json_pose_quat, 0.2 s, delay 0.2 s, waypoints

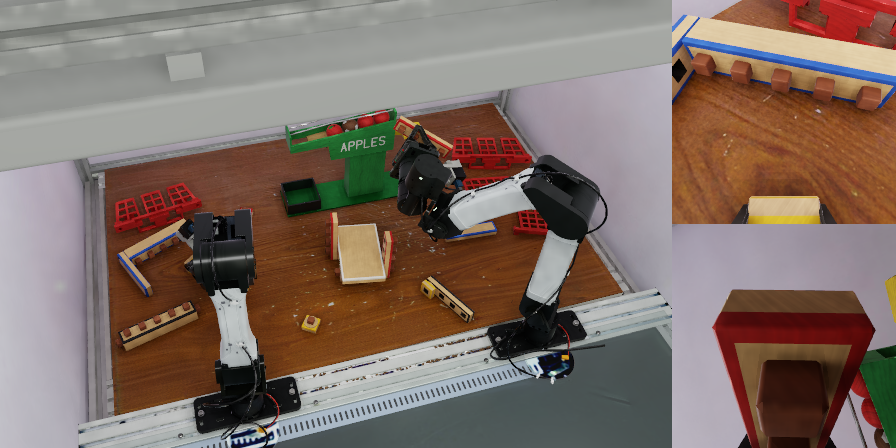R 368 -141 285, 93 -36 10, 22 28 -93, 31. L 359 362 28, 65 53 -54, 64 -77 2, 30. Camera -598 311 1164, 65 -19 -74, -27 -96 1
{"right": {"position": [0.368, -0.141, 0.285], "rotation": [0.519, -0.275, 0.611, -0.531], "gripper": 0.031}, "left": {"position": [0.359, 0.362, 0.028], "rotation": [0.154, -0.823, -0.304, -0.454], "gripper": 0.030}}

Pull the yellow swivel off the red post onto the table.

{"right": {"position": [0.368, -0.141, 0.286], "rotation": [0.520, -0.277, 0.611, -0.529], "gripper": 0.000}, "left": {"position": [0.354, 0.374, 0.029], "rotation": [0.186, -0.809, -0.317, -0.458], "gripper": 0.000}}
